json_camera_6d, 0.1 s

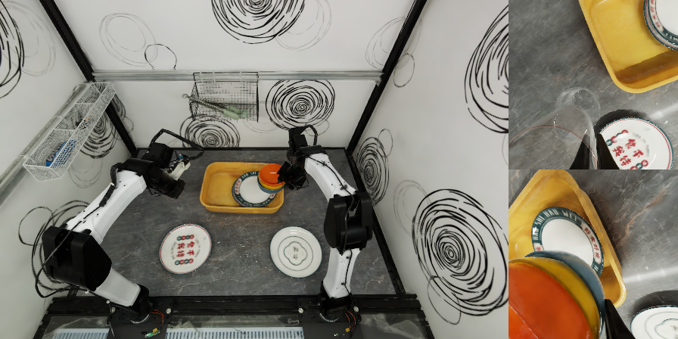R 113 57 917, -31 42 85, 79 61 -1, 25. L -281 77 847, 10 32 94, 91 36 -22, 5. Camera 883, 1 -65 -76
{"right": {"position": [0.113, 0.057, 0.917], "rotation": [0.523, -0.669, 0.527, 0.793, 0.610, -0.013], "gripper": 0.025}, "left": {"position": [-0.281, 0.077, 0.847], "rotation": [0.412, -0.876, 0.251, 0.906, 0.364, -0.219], "gripper": 0.005}}

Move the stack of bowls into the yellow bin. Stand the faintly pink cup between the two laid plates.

{"right": {"position": [0.086, 0.041, 0.937], "rotation": [0.696, -0.630, 0.345, 0.694, 0.714, -0.095], "gripper": 0.000}, "left": {"position": [-0.251, 0.097, 0.823], "rotation": [0.467, -0.852, 0.236, 0.877, 0.412, -0.249], "gripper": 0.000}}
